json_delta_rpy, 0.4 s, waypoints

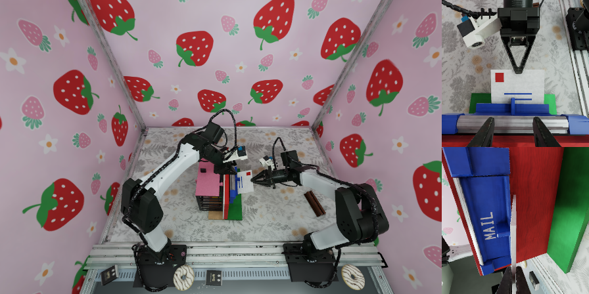R 268 -89 153, 2 94 -35, -4 -34 -94, 3. L 280 2 238, -2 -68 -73, -100 3 0, 39. Camera -117 65 878, 62 -1 -78, -1 -100 0

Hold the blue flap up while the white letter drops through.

{"right": {"position": {"x": 4.8, "y": -20.1, "z": 20.0}, "rotation": {"roll": -0.9, "pitch": -1.4, "yaw": -0.6}, "grip": 0.00}, "left": {"position": {"x": 0.3, "y": -0.1, "z": 0.8}, "rotation": {"roll": -0.1, "pitch": 0.2, "yaw": -0.1}}}
